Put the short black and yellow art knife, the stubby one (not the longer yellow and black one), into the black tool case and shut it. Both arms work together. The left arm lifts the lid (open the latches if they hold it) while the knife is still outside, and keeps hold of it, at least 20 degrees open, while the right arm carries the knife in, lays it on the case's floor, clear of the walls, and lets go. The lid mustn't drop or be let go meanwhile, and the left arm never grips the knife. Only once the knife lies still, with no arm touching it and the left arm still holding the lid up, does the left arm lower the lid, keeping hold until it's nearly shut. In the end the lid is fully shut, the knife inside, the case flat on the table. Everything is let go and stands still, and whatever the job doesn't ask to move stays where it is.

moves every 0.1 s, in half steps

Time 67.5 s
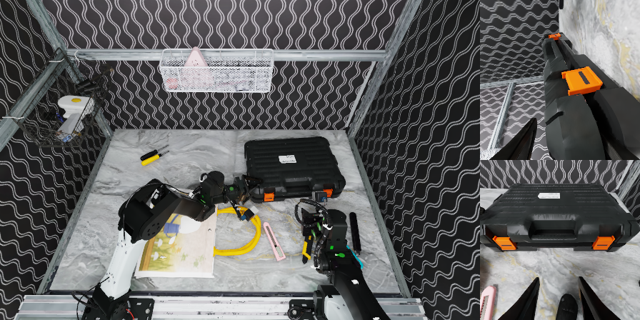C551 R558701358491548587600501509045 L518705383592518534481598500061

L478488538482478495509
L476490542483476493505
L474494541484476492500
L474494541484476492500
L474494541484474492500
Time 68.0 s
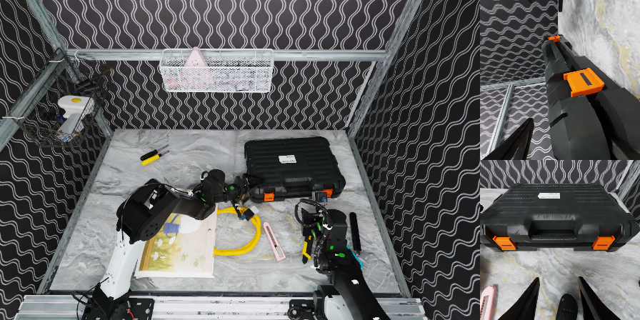C551 R558701358491548587600501509045 L518704383592520533479598500068

L474494541484476492500
L479494536486478493500
L482494531488480494500
L483494527492482494500
L485494524496486495500
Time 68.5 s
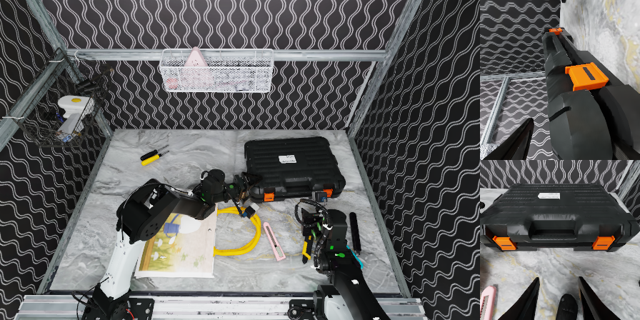C551 R558701358491548587600501509045 L517705385590520539482598492068

L489494517497492496500
L497492505
L504492497
L506492492
L506492492504504497500
L506492492
L505492494
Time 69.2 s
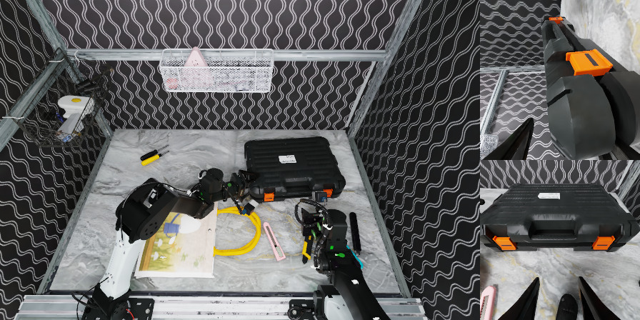C551 R558701358491548587600501509045 L515705388588520542483598489068

L505492494
L505492496
L505492496
L504494497
L504494497
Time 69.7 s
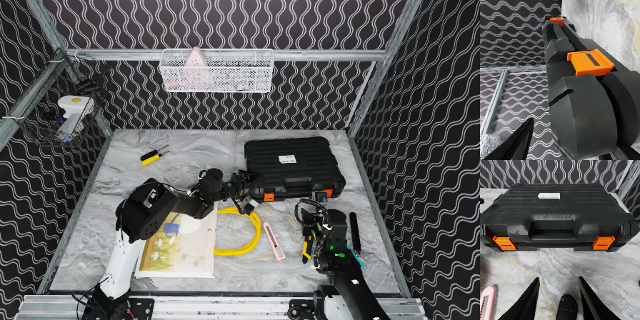C551 R558701358491548587600501509045 L515704388588519543483598490068

L501496498
hold
hold
hold
hold
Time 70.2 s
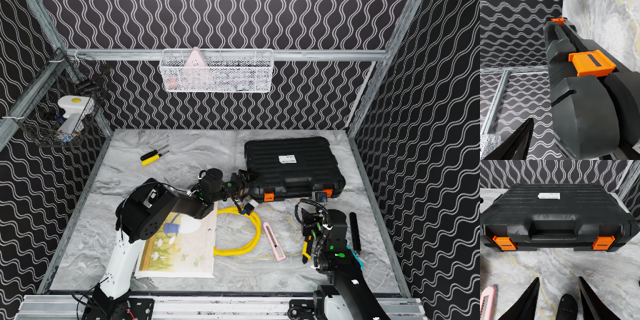C551 R558701358491548587600501509045 L515704387589519542484598491068

L484500492
L471500487499500502500
L465496482
L473494491
L474492498
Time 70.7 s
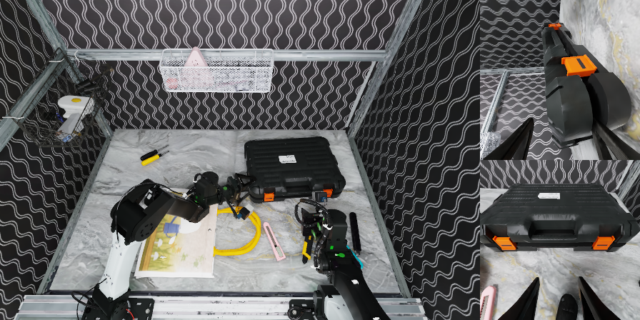C551 R558701358491548587600501509045 L511705384589520541483598490068

L476492499
L475492496
L477490497502500501500
L479490498
L479490498
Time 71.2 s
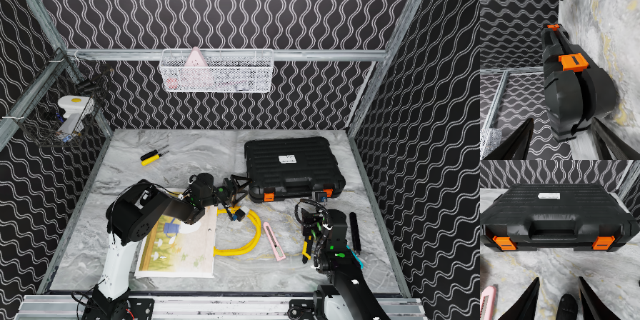C551 R558701358491548587600501509045 L508705382589521541482598490068

L479490498
L486488502
L491486504
L495484506
L495486506
L495486506
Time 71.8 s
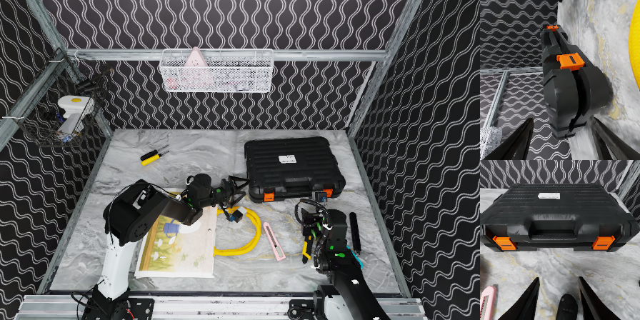C551 R558701358491548587600501509045 L506705381589521540482598490068

L495488506
L495488504
L498494504
hold
hold
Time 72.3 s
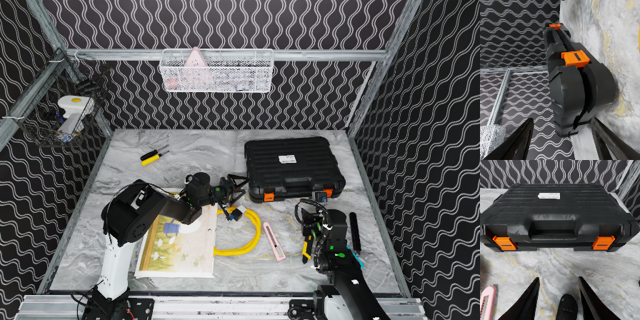C551 R558701358491548587600501509045 L505704382589520541482598491068

hold
L500478500497500505500
L500456500495500509500
L501434503494498511500
L503424504494498511500
L512440511491498513500
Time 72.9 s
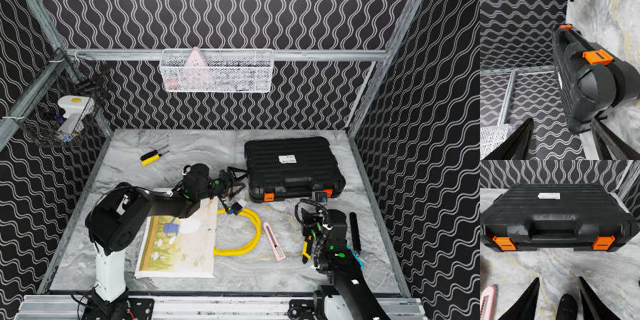C551 R558701358491548587600501509045 L505691382589521541480598492068

L519460512486498518500
L537488519484498521500
L552510522484496521500
L564524524486496522500
L569548523484498523500
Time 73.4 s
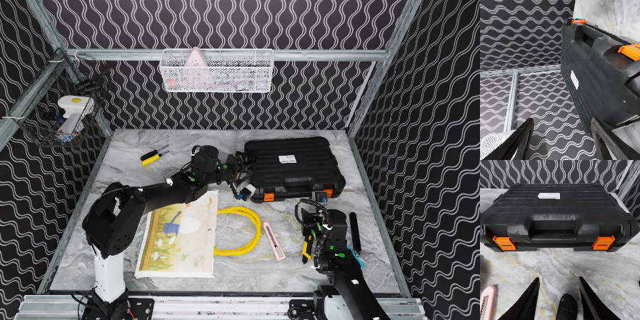C551 R558701358491548587600501509045 L513680387587526541475596491068

L548566516482498522500
L527582509483496520500
L513582505486496518500
L515576506491496513500
L516562504492498512500
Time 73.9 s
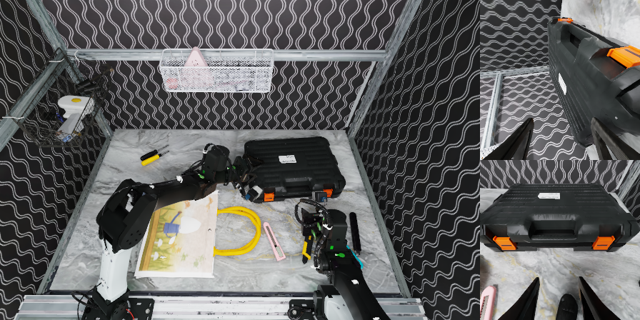C551 R558701358491548587600501509045 L517689389585536539468593484068

L515552501494498508500
L513544500497498505500
L512544499
L512544499
L511552497495500504500
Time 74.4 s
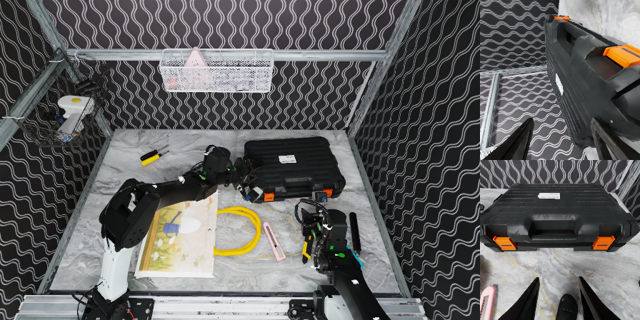C551 R558701358491548587600501509045 L517691390584536540468593485068

L509558496495500506500
L510560494495500506500
L508556493495500506500
L508548493495500506500
L510544494495500506500
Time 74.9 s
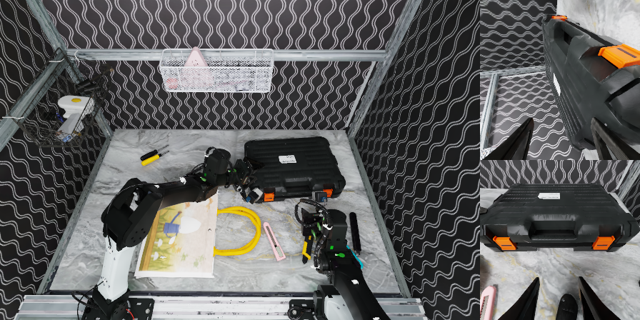C551 R558701358491548587600501509045 L517693390584536540468593485068

L510544494495500506500
L510544494495500506500
L510544494495500506500
L507540495495500506500
L505530496495500504500
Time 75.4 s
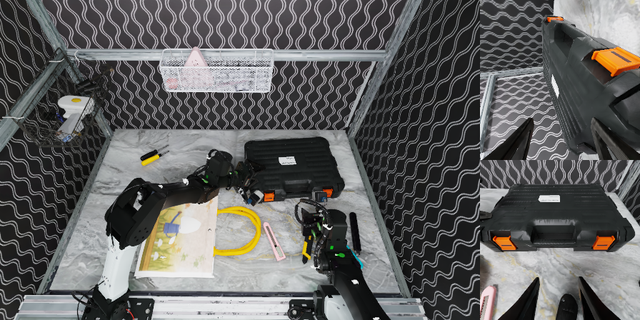C551 R558701358491548587600501509045 L518696389584537540467593484068

L499518497495498504500
L499520497495498504500
L499518497495500504500
L497518496495500504500
L497518496495500504500
L497518496495500504500
L497518496495500504500
L497518496495500504500
L497518496495500504500
L499516497
L499514497
L499514497
L496514498
L496514498
L497514496
L499512497
L496512498
L496512498
L497512496
L497512496
L497492496
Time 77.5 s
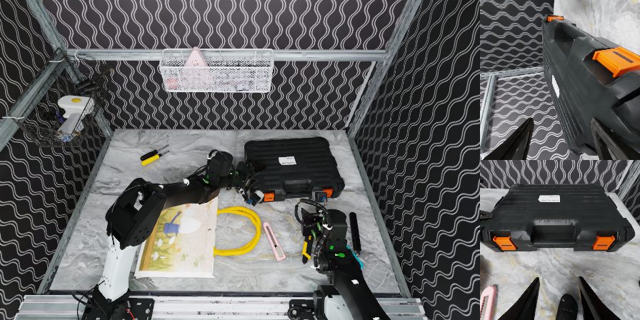C551 R558701358491548587600501509045 L519696390584536540467593485068

L497472496
L496458498
L497442496
L496432495
L496420495
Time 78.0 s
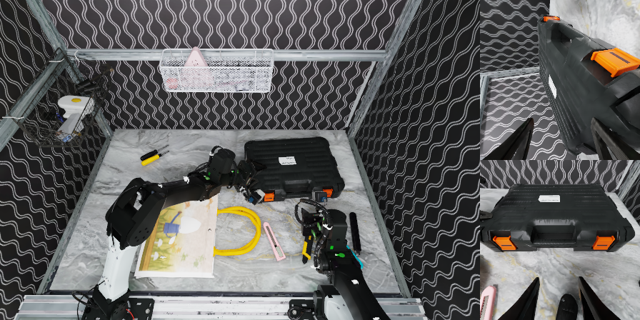C551 R558701358491548587600501509045 L519696390582542538463591481068

L497414496505500494500
L498406499507500490500
L500400500511500488500
L501396503512500486500
L503392504515500485500
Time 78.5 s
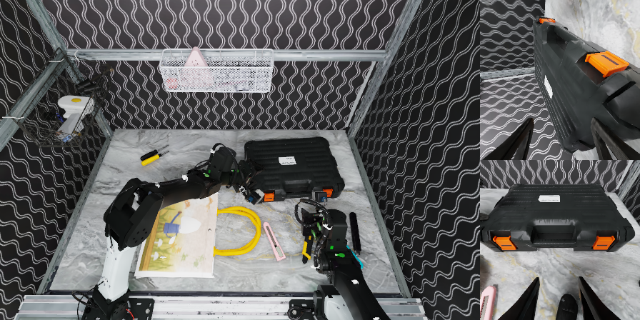C551 R558701358491548587600501509045 L518696388580547536459588476068

L503388506515500483500
L482388495515500483500
L462388487518500482500
L465388489519500481500
L464386490520502479500
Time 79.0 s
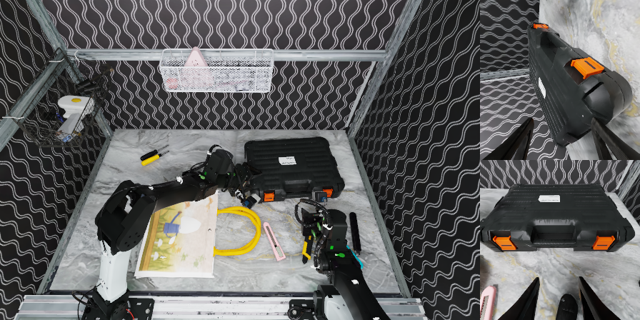C551 R558701358491548587600501509045 L513697383578552534455585472068

L466380500524502476500
L462370500527502474500
L478360507531502471500
L486358509531504471500
L490362511531504471500
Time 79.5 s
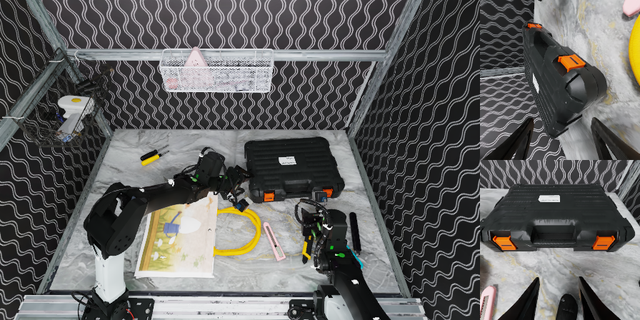C551 R558701358491548587600501509045 L506698380577554534454584470068

L488366510531504471500
L488366510531504471500
L490366511531504471500
L490366511531504471500
L490366511531504471500
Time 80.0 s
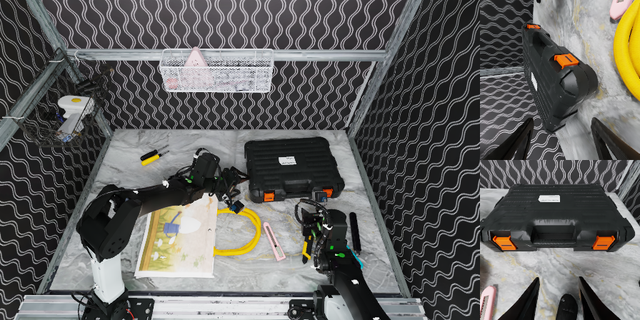C551 R558701358491548587600501509045 L503698379577555533454583469068

L495366513531504471500
L501368516533504472500
L505372516533504472500
L505374516531504471500
L507374517531504471500
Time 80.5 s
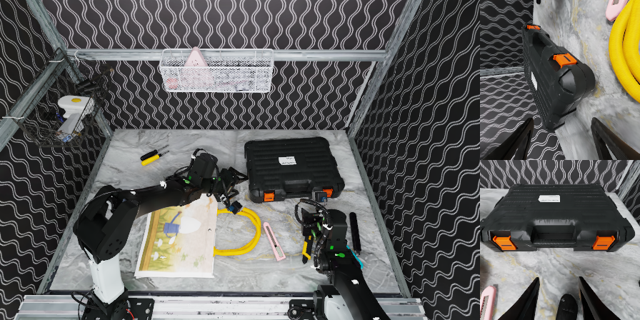C551 R558701358491548587600501509045 L502697378577554533454584470068

L508370520531504471500
L508376520530502473500
L508400515527502478500
L510430512520502483500
L509460509512500490500
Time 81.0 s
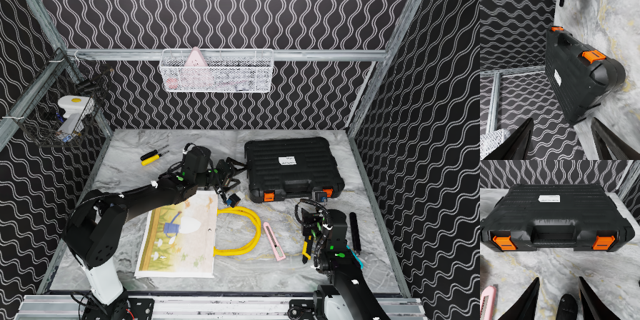C551 R558701358491548587600501509045 L502683380583541537463591481068

L504484509505498494500
L501490507
L500494504
hold
hold
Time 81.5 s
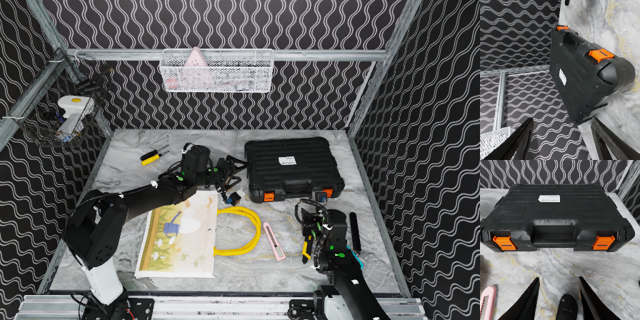C551 R558701358491548587600501509045 L503681381584538538466592483068

hold
hold
hold
hold
hold
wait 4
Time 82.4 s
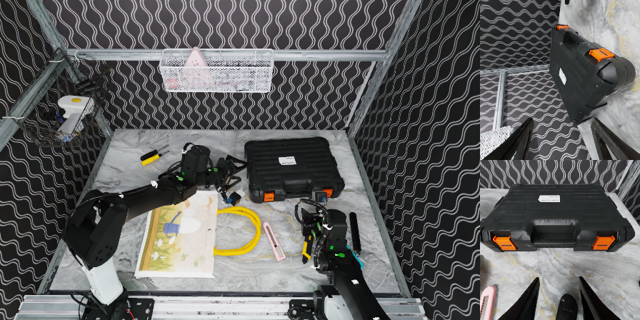C551 R558701358491548587600501509045 L503681381584538539466592482068

hold
hold
hold
hold
hold
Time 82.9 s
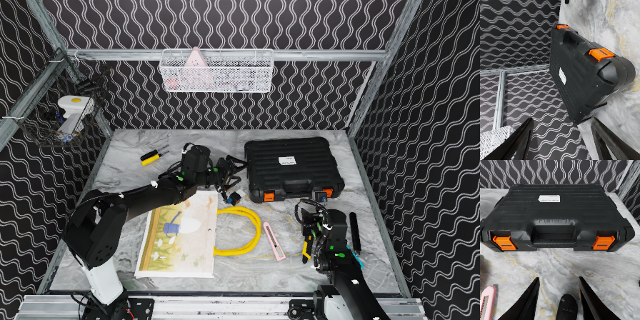C551 R558701358491548587600501509045 L503681381584538539466592482068

hold
hold
hold
hold
hold
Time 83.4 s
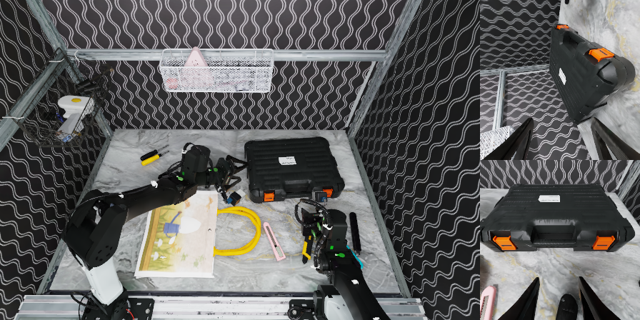C551 R558701358491548587600501509045 L503681381584538539466592482068

done
